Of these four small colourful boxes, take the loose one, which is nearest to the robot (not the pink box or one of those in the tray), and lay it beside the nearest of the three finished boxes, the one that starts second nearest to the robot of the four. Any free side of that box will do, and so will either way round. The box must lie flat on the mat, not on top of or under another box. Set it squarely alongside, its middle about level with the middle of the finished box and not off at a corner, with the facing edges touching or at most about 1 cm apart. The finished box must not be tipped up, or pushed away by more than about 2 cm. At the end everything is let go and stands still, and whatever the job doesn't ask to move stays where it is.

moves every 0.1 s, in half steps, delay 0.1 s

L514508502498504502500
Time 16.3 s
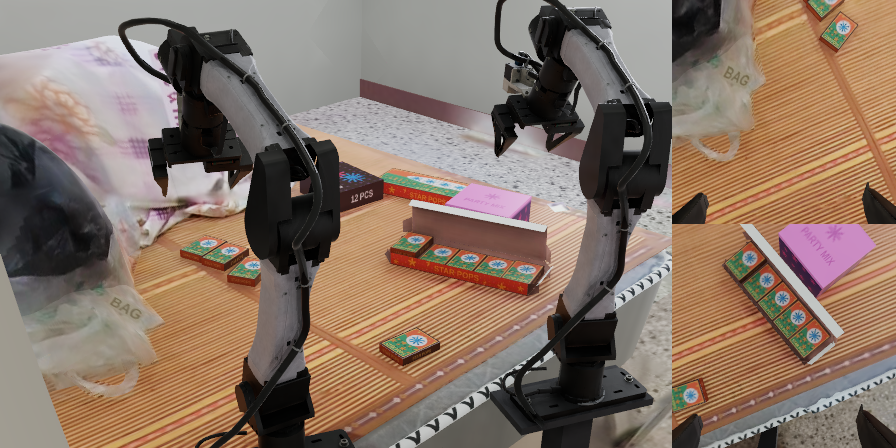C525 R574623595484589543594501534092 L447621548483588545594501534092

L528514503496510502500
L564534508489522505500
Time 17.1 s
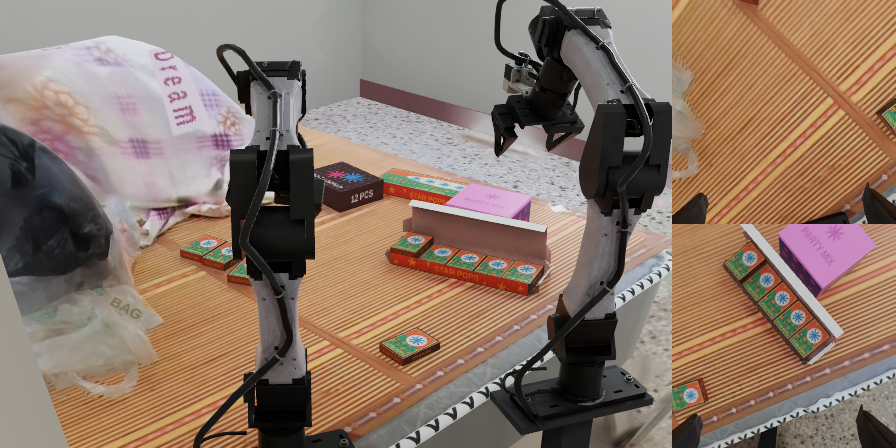C525 R574623595484589543594501534092 L480639551495595532599509489092

L617580518485544508500
L617588518483544506500
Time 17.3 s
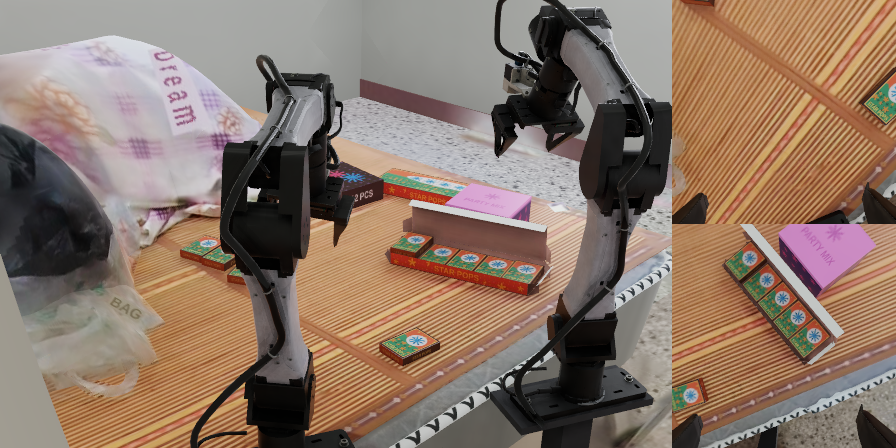C525 R574623595484589543594501534092 L491646553498596528596510475092

L617590514483548504500
L615594512484548502500
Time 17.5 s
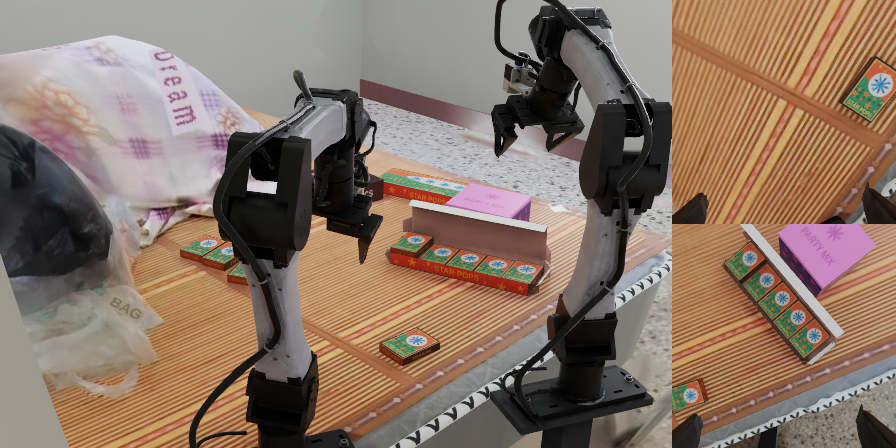C525 R574623595484589543594501534092 L501653554499597523592510461092

L616598510484552498500
L608604507484554496500
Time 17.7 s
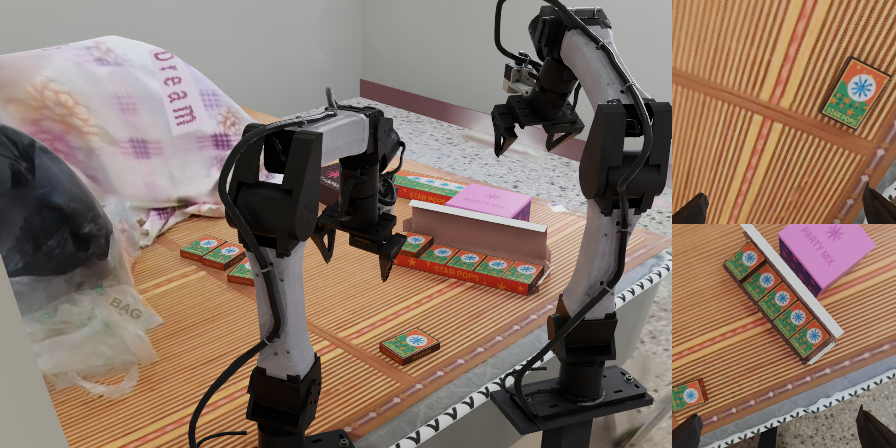C525 R574623595484589543594501534092 L510661556501598520586509450092

L598610502485556494500
L575600497487550494500
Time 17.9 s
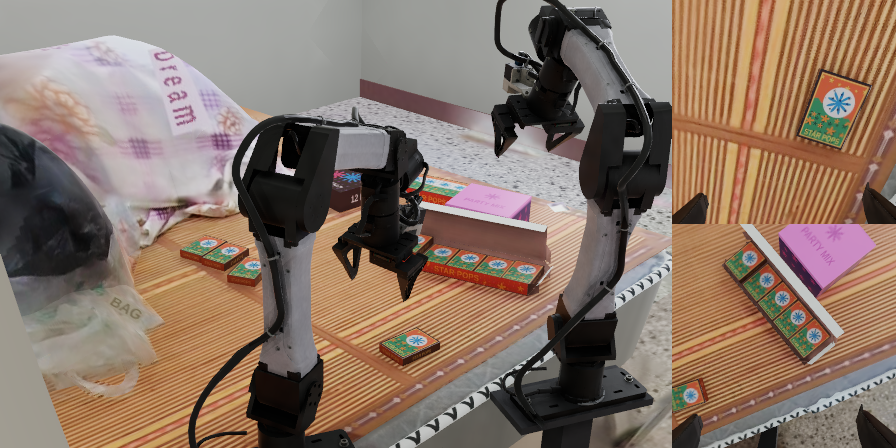C525 R574623595484589543594501534092 L516668557503598517580507441092

L555588492487546494500
L533562492491536495500
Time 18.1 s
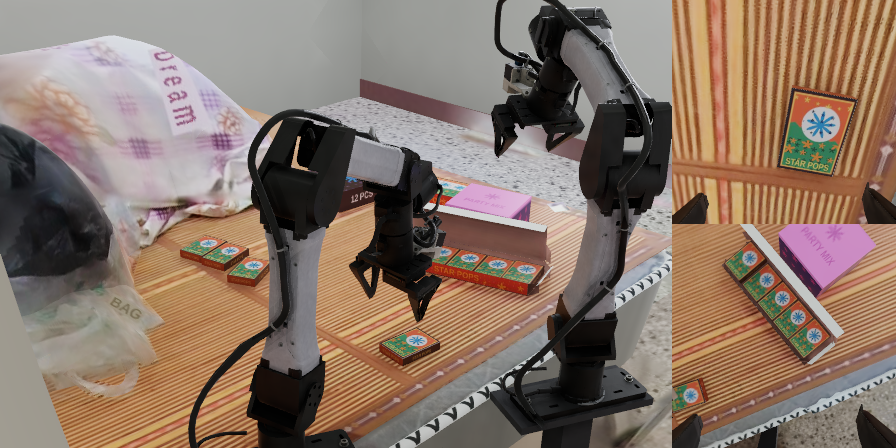C525 R574623595484589543594501534092 L522679558506599512571504430092

L523544493493528493500
L517522492497518494500
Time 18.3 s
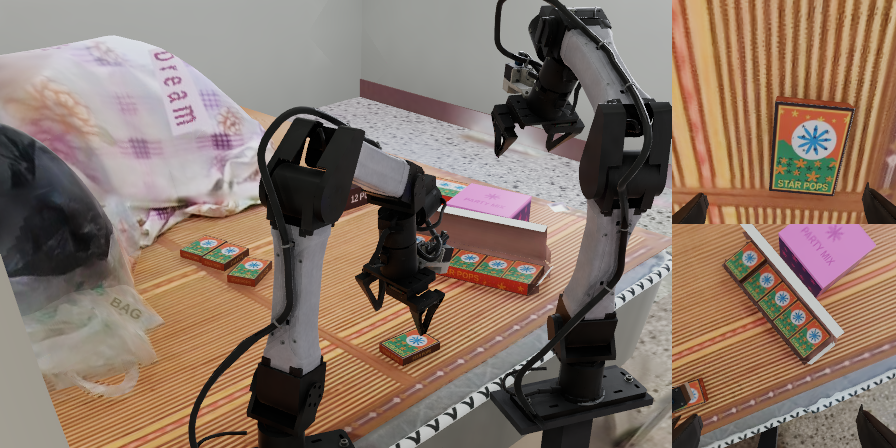C525 R574623595484589543594501534092 L523682558507599510568503426092

L515512494497512494500
L513506495498508496500
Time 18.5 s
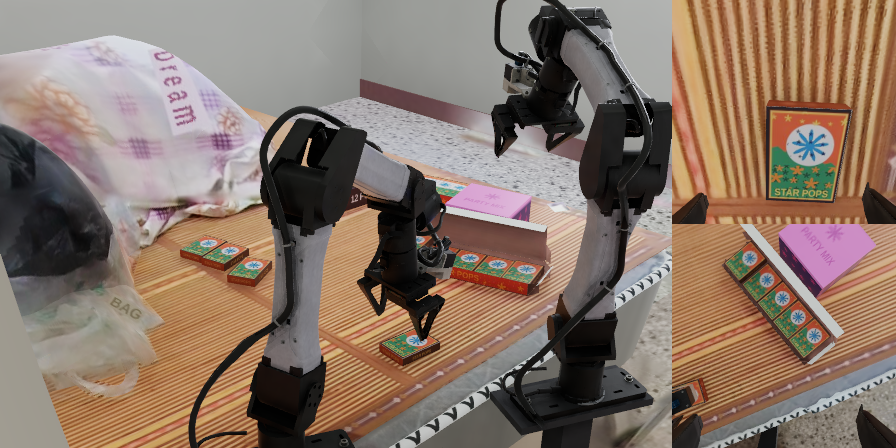C525 R574623595484589543594501534092 L524684557508599509565502424092

L513506495498508496500
L510506497498506496500
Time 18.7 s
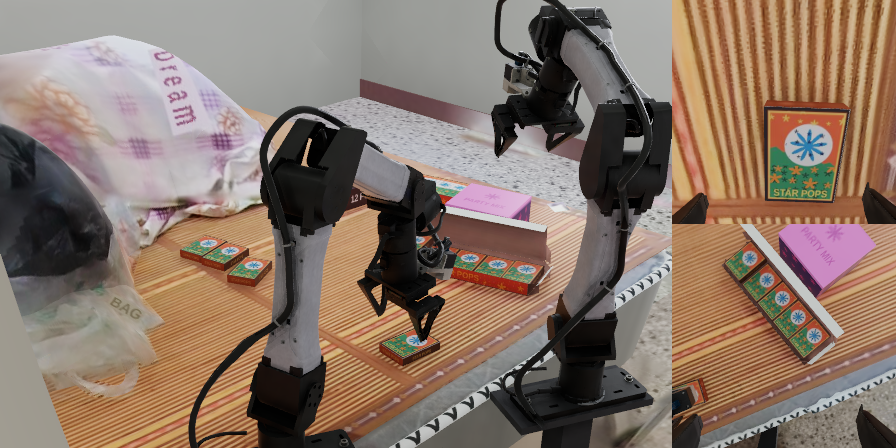C525 R574623595484589543594501534092 L524684557508599509565502424092

L510506497498506496500
L510506497498506496500
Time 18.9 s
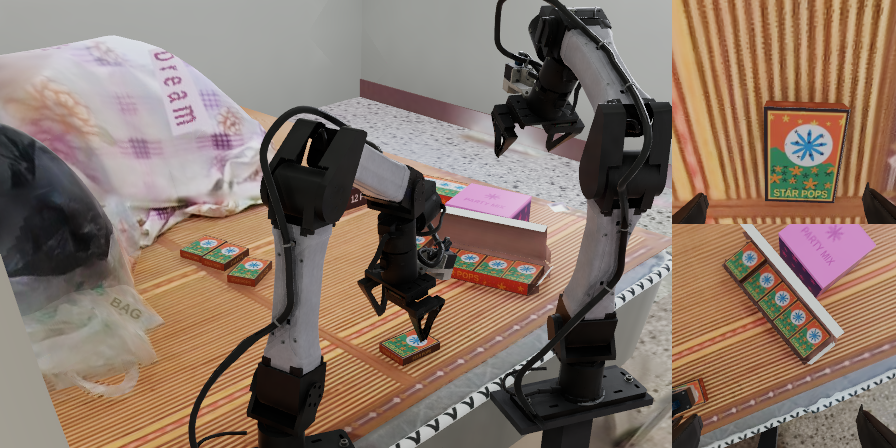C525 R574623595484589543594501534092 L524684557508599509564502424092

L510504497498506496500
L511506495498504496500
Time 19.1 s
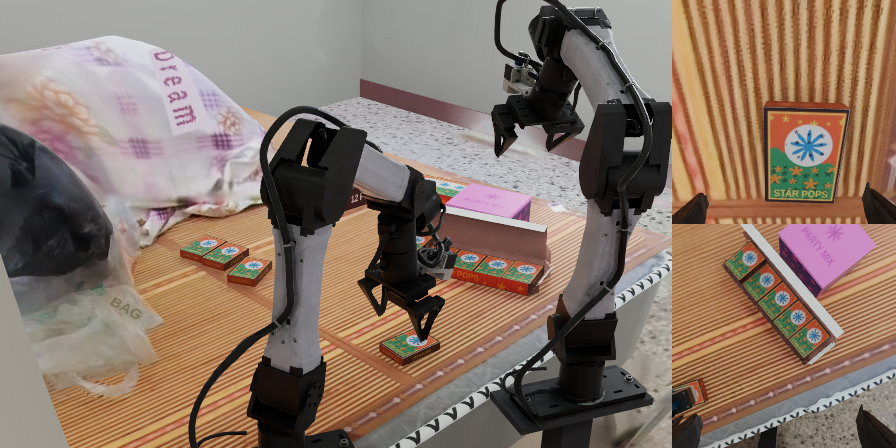C525 R574623595484589543594501534092 L524684557508599509564502423092

L511504495498504496500
L511504495498504496500
L510504497498504496500
L510504497498504496500
L510504497498504496500
L510504497498504496500
L510504497498504496500
L510504497
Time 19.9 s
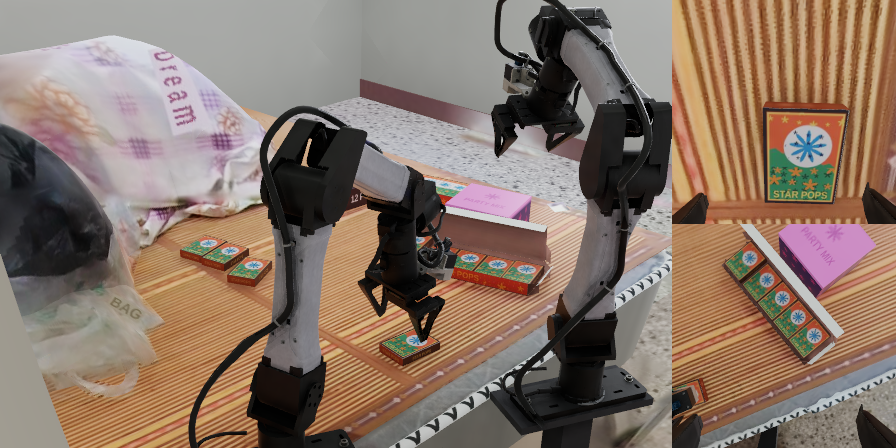C525 R574623595484589543594501534092 L524684557509599509564501423092

L506504497
L504502496
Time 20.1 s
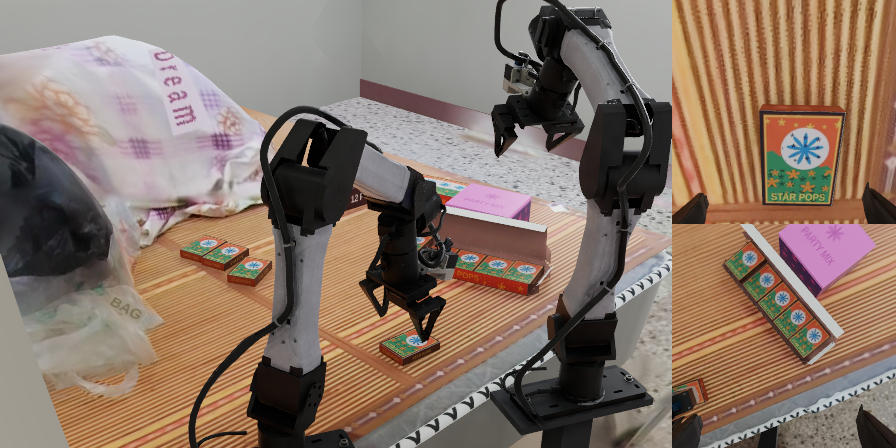C525 R574623595484589543594501534092 L525684557510599508563501423092

L504502498
hold
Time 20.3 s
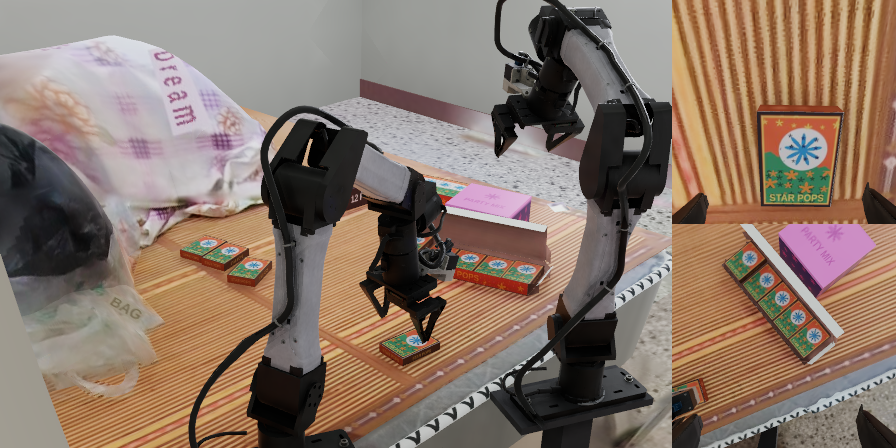C525 R574623595484589543594501534092 L525684557510599508563500423092

hold
L508506497
L515512494
L513528491
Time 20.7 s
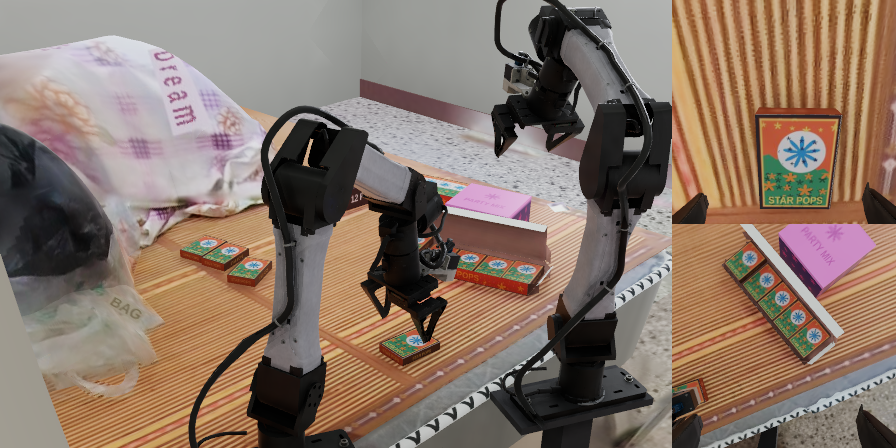C525 R574623595484589543594501534092 L526685557510599509562501422092

L511542491
L503544492
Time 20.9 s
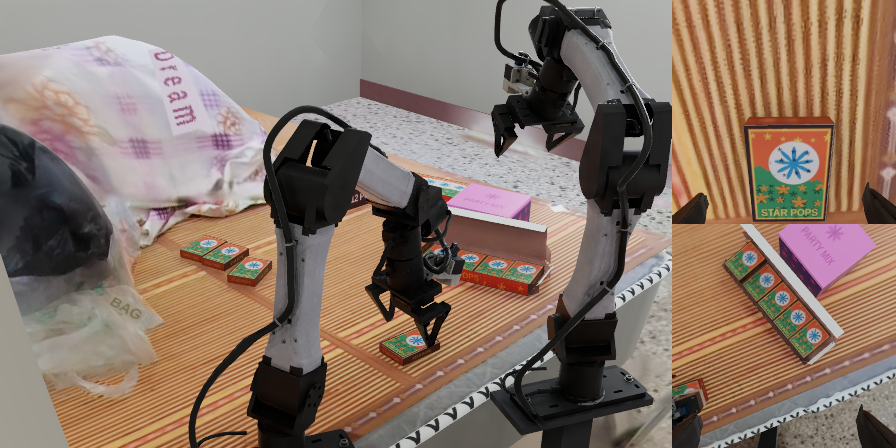C525 R574623595484589543594501534092 L528688556511599509561501421092

L499540494
L498526498
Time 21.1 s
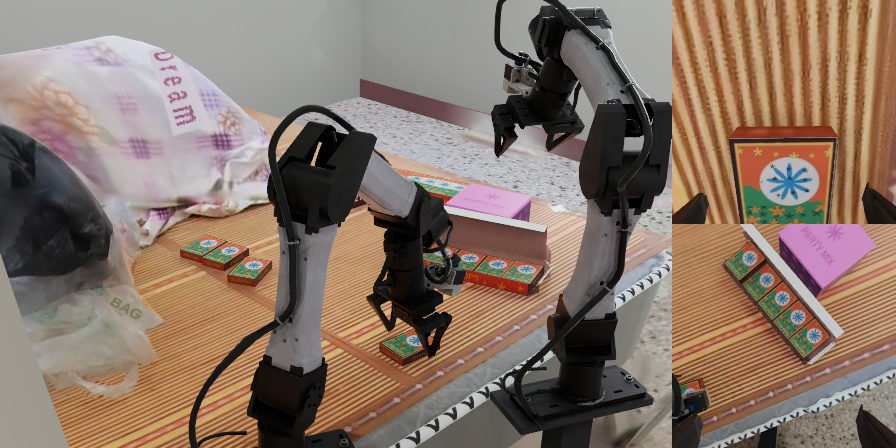C525 R574623595484589543594501534092 L528691556510599509561500421092

L500518498
L500508500
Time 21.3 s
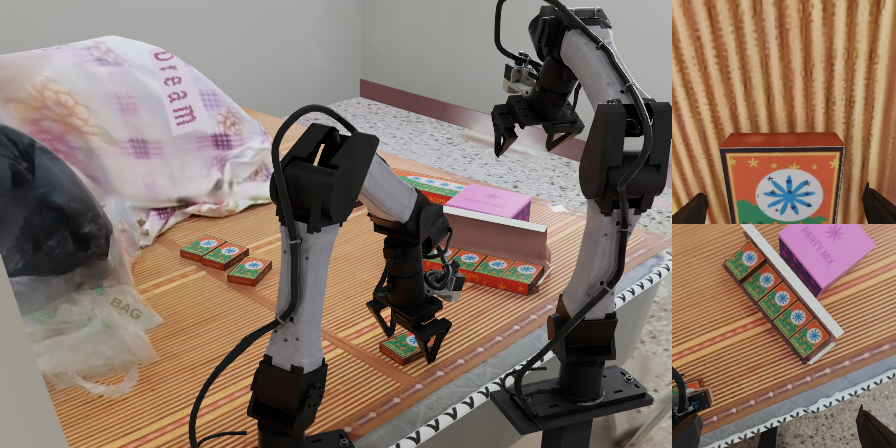C525 R574623595484589543594501534092 L528693556510599508561500421092

hold
hold
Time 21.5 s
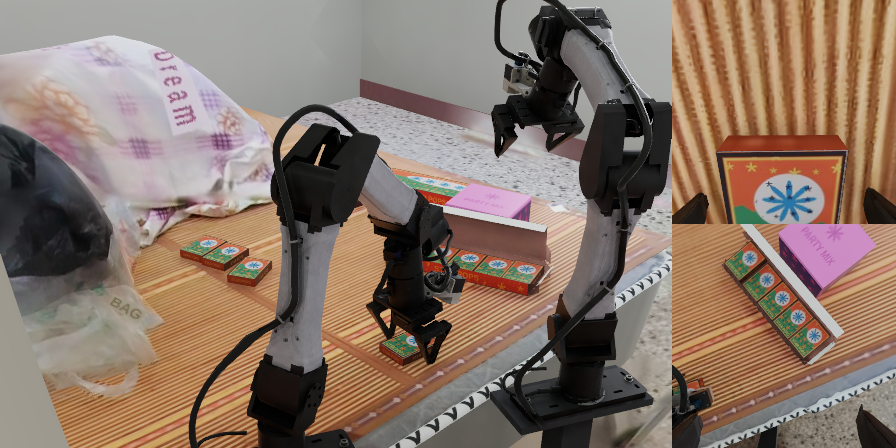C525 R574623595484589543594501534092 L528694556510599508561500421092

hold
L500500500500498500495
L500500500500498500495
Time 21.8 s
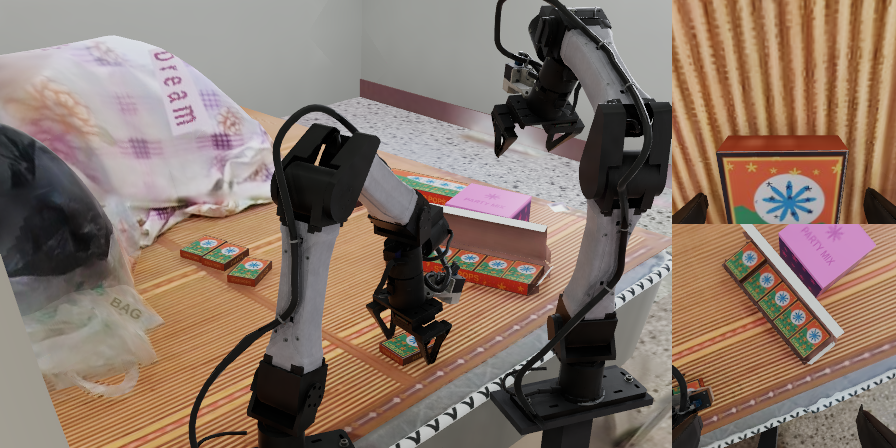C525 R574623595484589543594501534092 L528694556510599508562500421091

L500500500500498500490
L500500500500498500490
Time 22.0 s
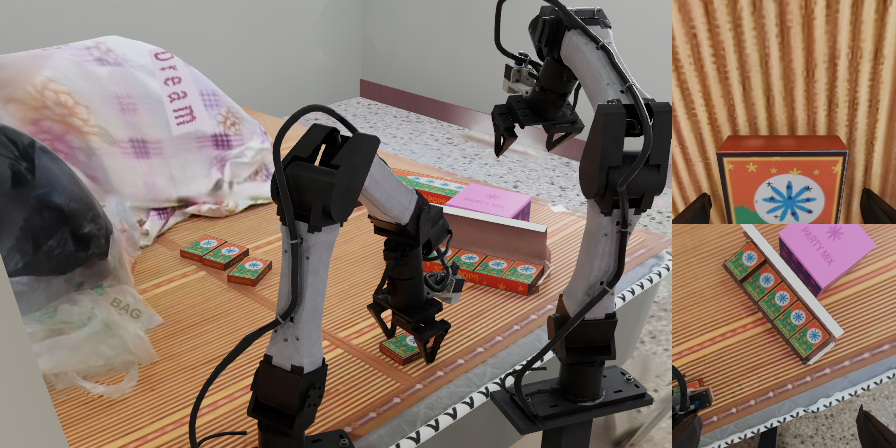C525 R574623595484589543594501534092 L528694556510599508562500421085

L500500500500500500490
L500500500500500500490
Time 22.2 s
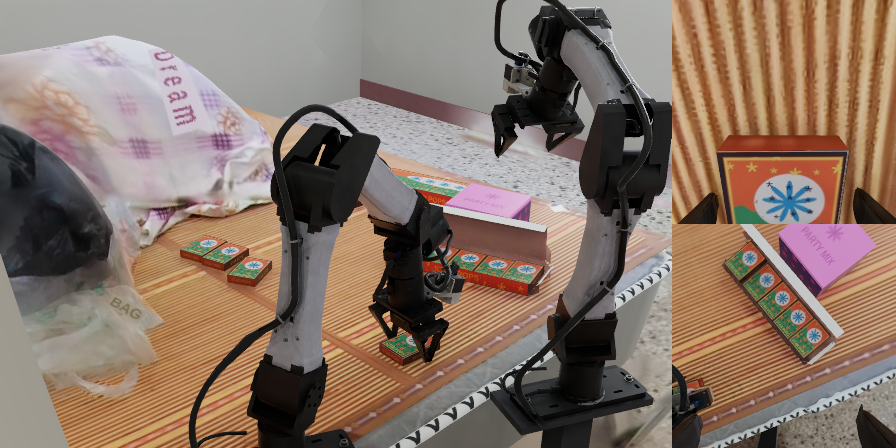C525 R574623595484589543594501534092 L528694556510599508562500421076

L500502500500500500490
L500500500500500500490
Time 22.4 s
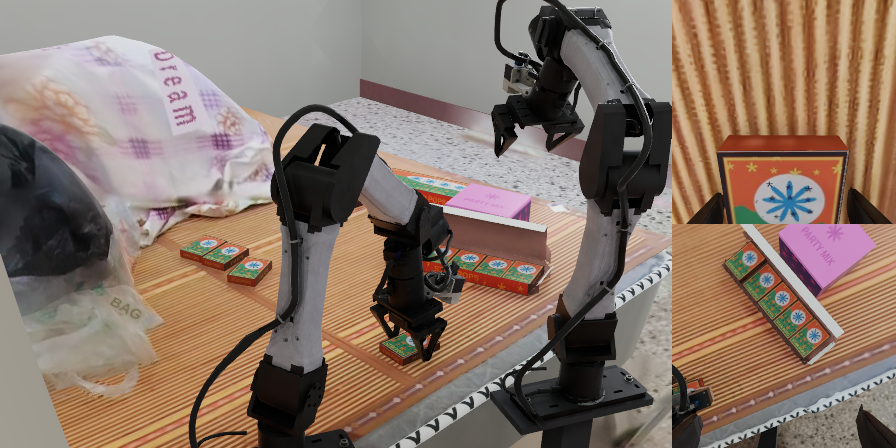C525 R574623595484589543594501534092 L528694556510599508562500421070

L500500500500500500490
L498502500500500500490
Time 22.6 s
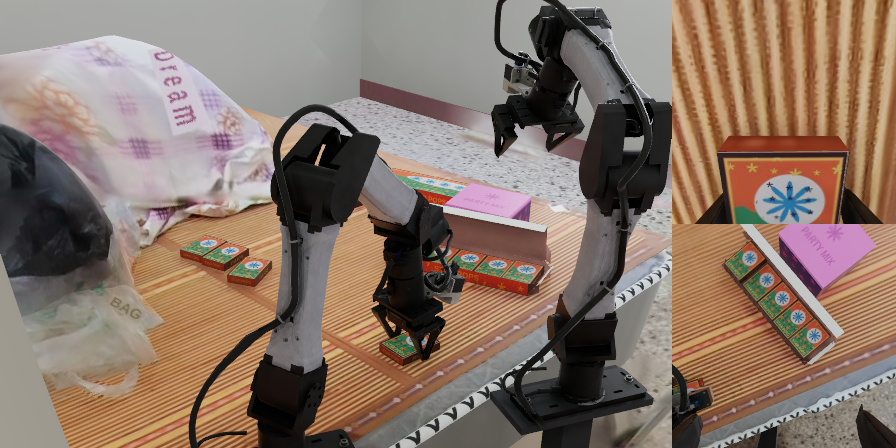C525 R574623595484589543594501534092 L528694556510599508562500421060

L500502500500500500490
L498502498500500500490
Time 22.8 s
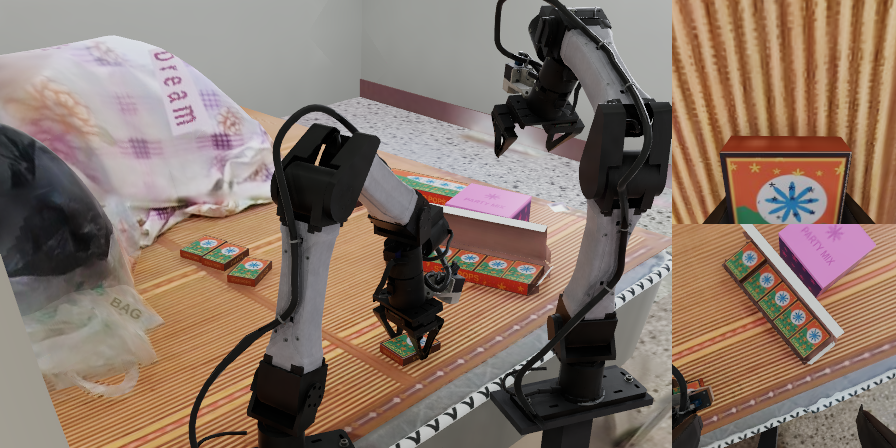C525 R574623595484589543594501534092 L528694556510599508562500421057

L498500498500500500495
L498502498500500500495
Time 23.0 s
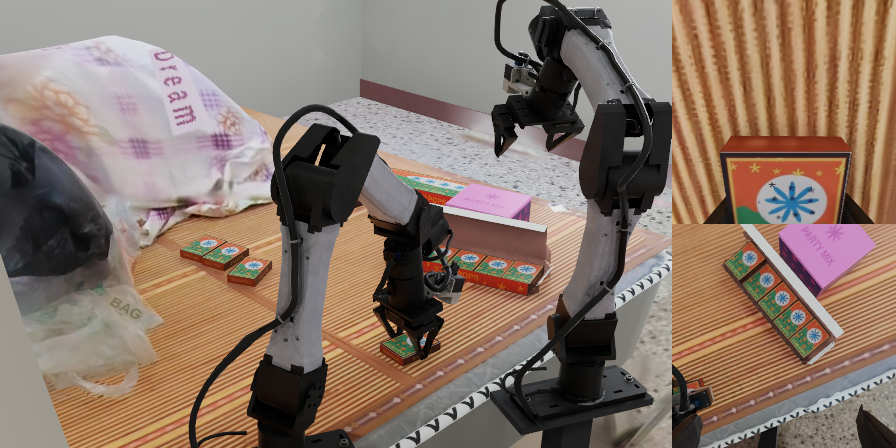C525 R574623595484589543594501534092 L528694556510599508562500421057

L494484501500500500495
L487468505500500500505
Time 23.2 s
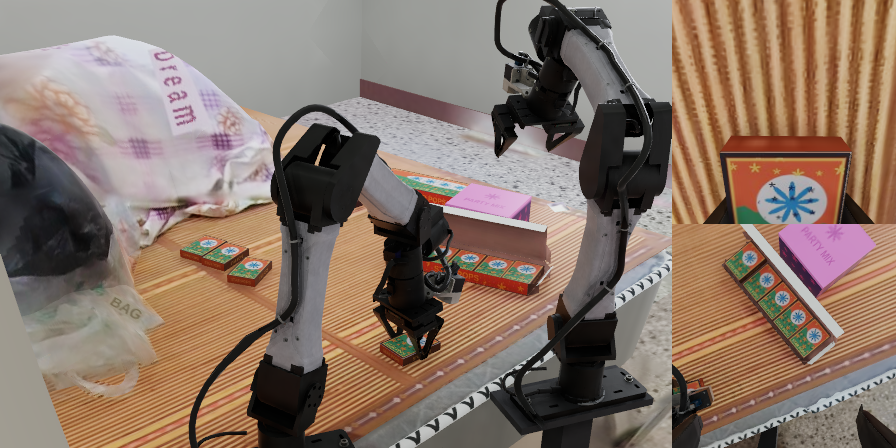C525 R574623595484589543594501534092 L528694556510599508562500421057

L448440528500494500500
L417412553502490498500
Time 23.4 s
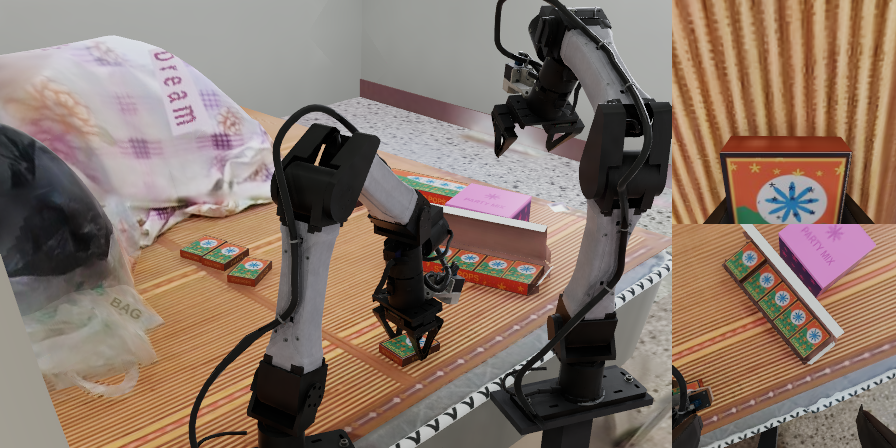C525 R574623595484589543594501534092 L526694555509599506562499422057

L391400586511480495500
L385398601517480492500
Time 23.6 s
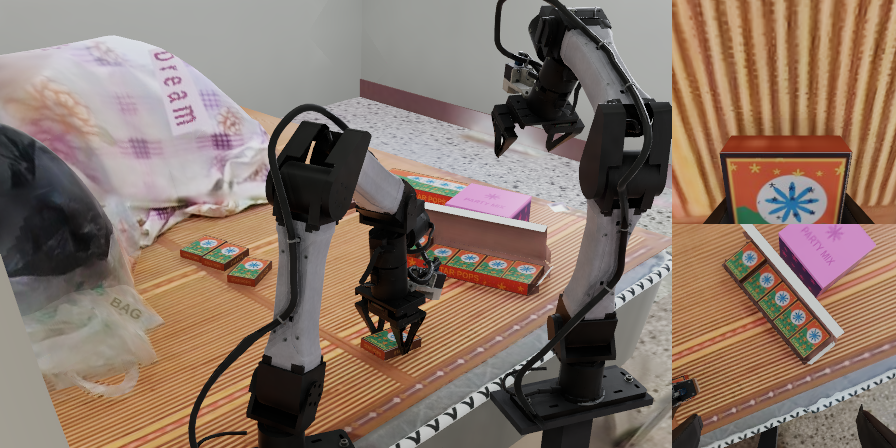C525 R574623595484589543594501534092 L517690557506600501567497426057

L378412596517480494500
L373424590513480495500
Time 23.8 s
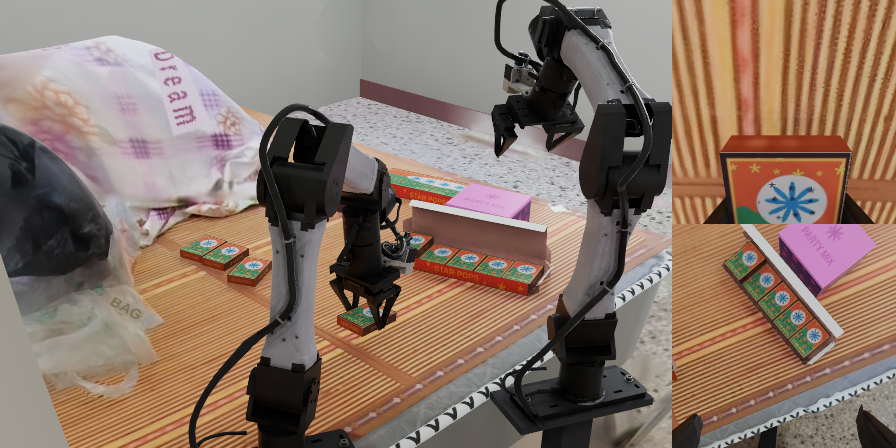C525 R574623595484589543594501534092 L507684565507600504573498432057

L371438587510478497500
L369452589508478499500
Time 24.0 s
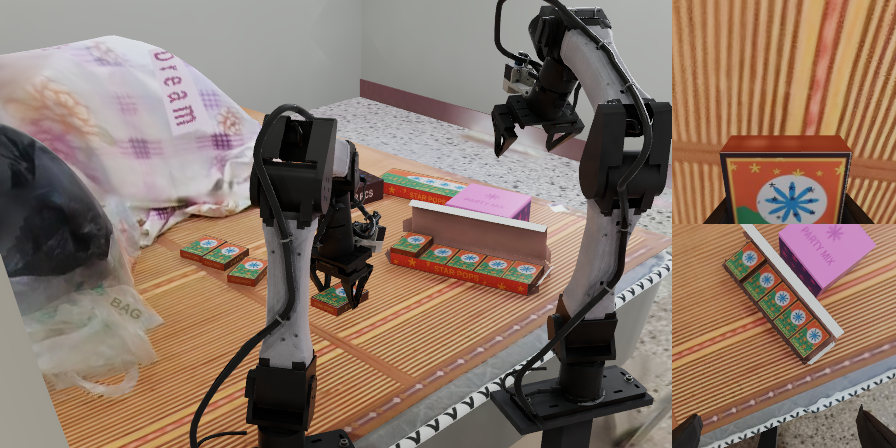C525 R574623595484589543594501534092 L496678572508599508578499438057

L365466585506478501500
L365468585506478501500
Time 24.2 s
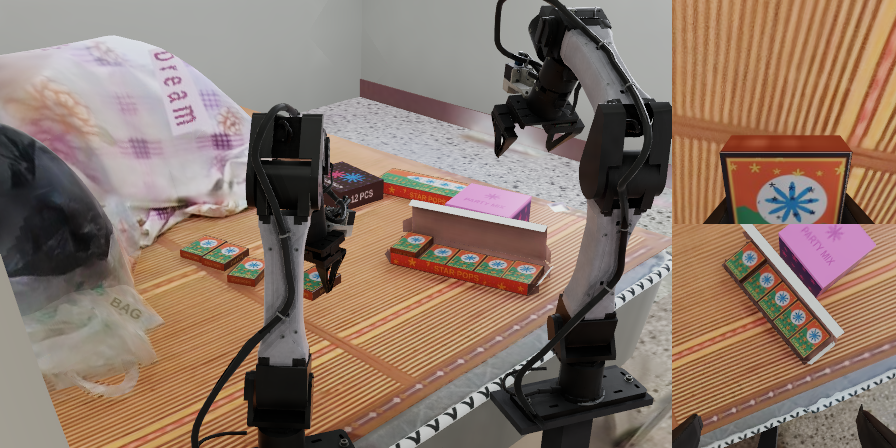C525 R574623595484589543594501534092 L482676580507599509585499447057

L363472584506478499500
L363478586506476499500
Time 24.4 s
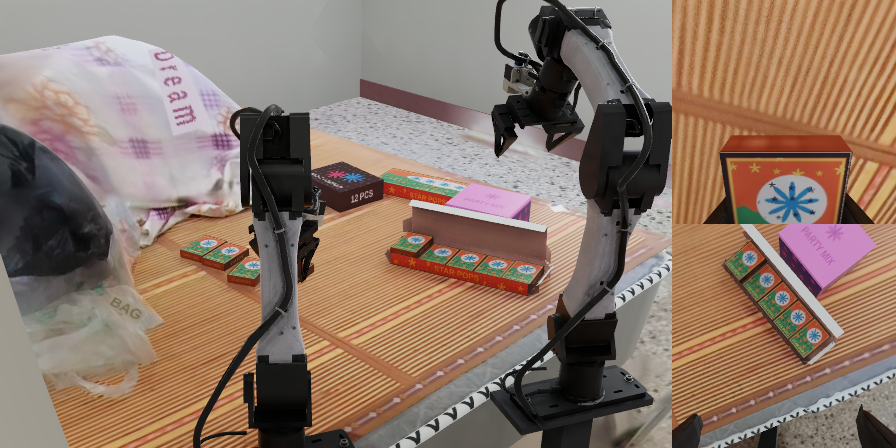C525 R574623595484589543594501534092 L471674587506599510588499453057

L371502583506478499500
L382522581506478501500
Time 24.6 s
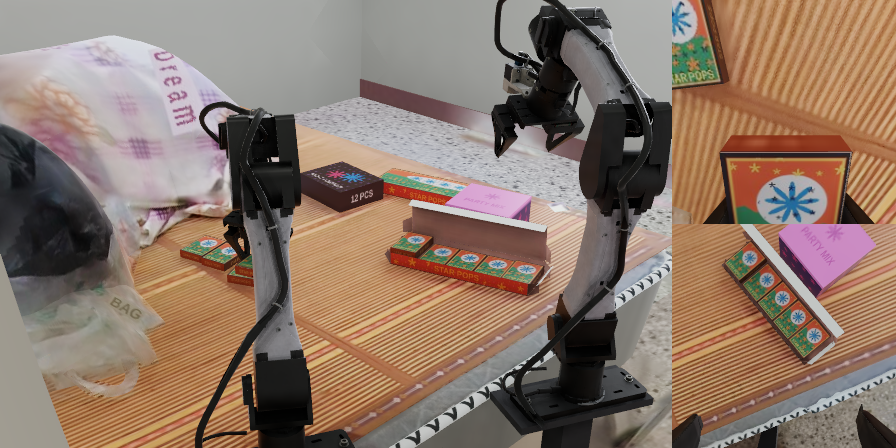C525 R574623595484589543594501534092 L462674593505599511591500459057

L423546555504488500500
L455558537502494498500
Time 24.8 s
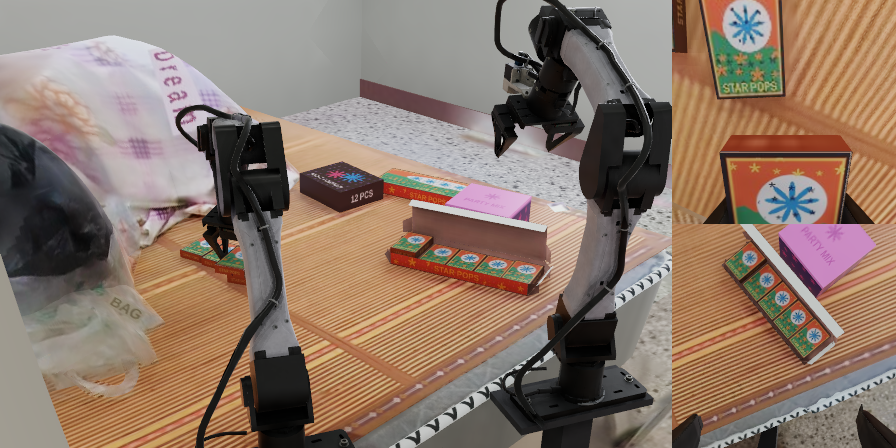C525 R574623595484589543594501534092 L454678599505599511594500465057

L479542522
L488528515
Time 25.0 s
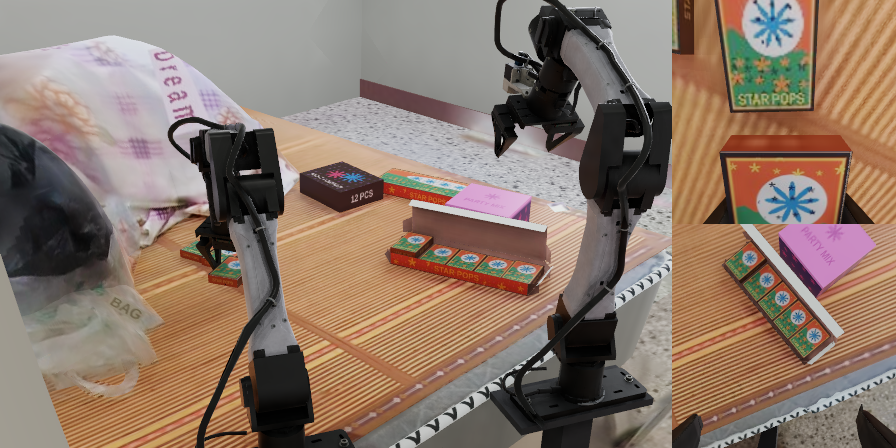C525 R574623595484589543594501534092 L451685602505599510594499466057

L489510507
L490504499
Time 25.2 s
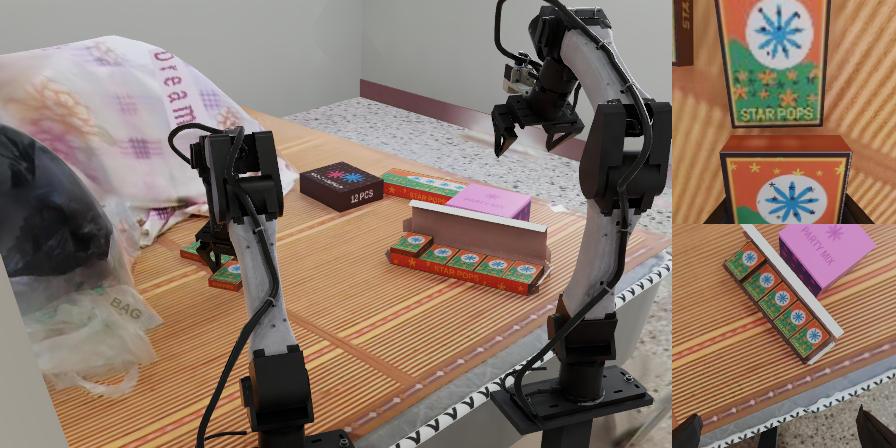C525 R574623595484589543594501534092 L451686603505599512594500466057

L490504497
L490504497
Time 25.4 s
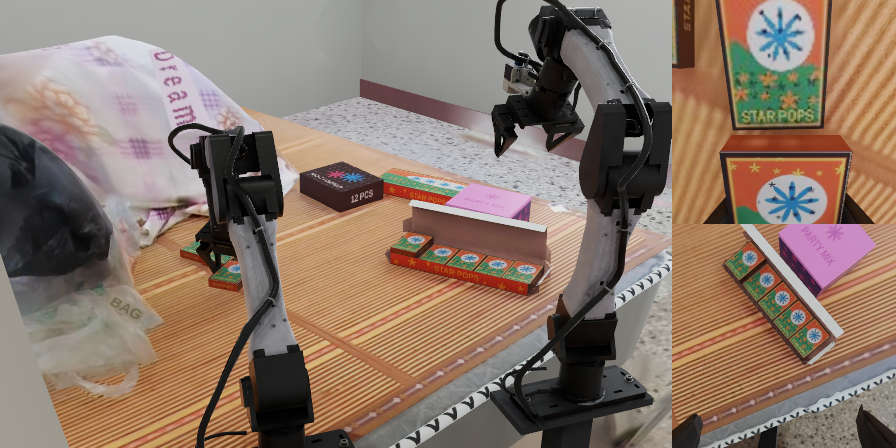C525 R574623595484589543594501534092 L451686603505599512594499466057

L490502497
L490502497
L490502497
L490502497
L490502497
L490502497
L490502499
L490502499
L492500499
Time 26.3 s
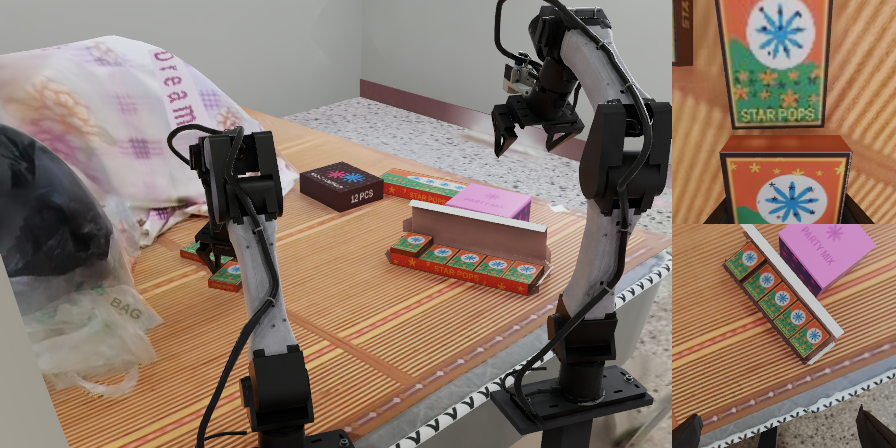C525 R574623595484589543594501534092 L451686602505599512594499466057

L494500499
L494500499
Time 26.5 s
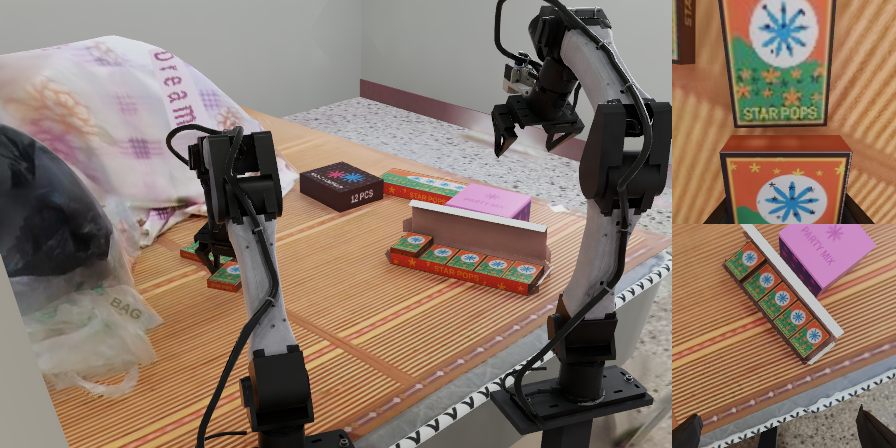C525 R574623595484589543594501534092 L450686602505599512594499466057

L496502500
L496500500
L496500500
L496502500
L496502500
L496502500
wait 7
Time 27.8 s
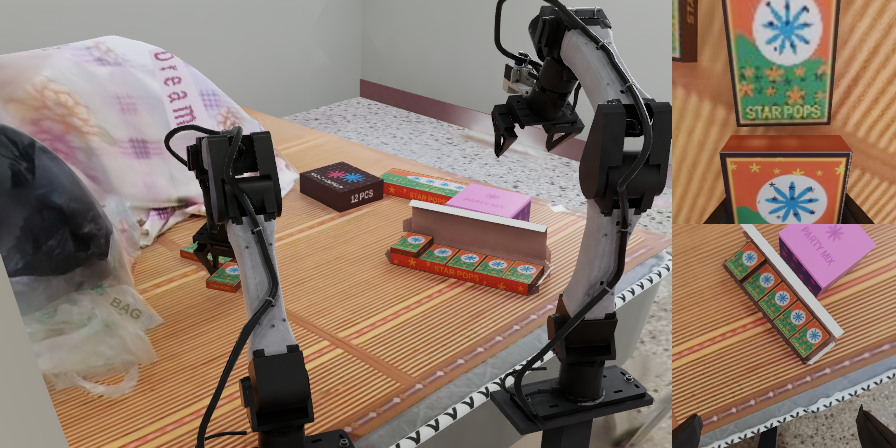C525 R574623595484589543594501534092 L450687602505599512594499466057

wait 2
L498508496
L497516492500498502500
L497526490500496500500
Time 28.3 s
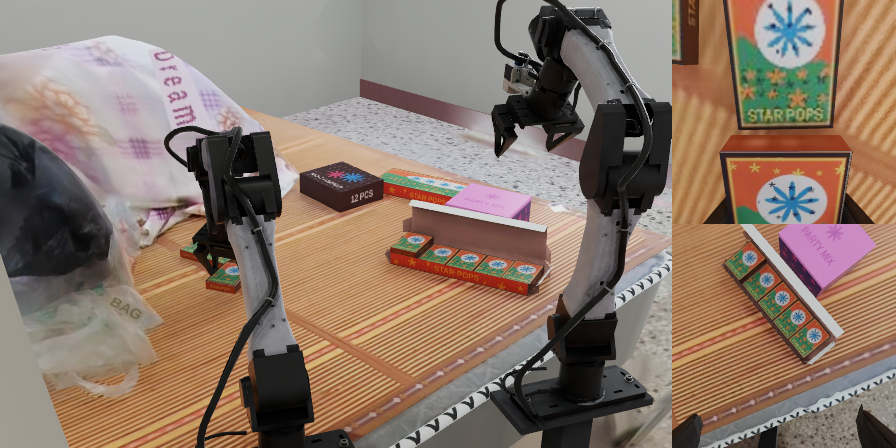C525 R574623595484589543594501534092 L450688602505599512594499466057

L499524494
L500514498
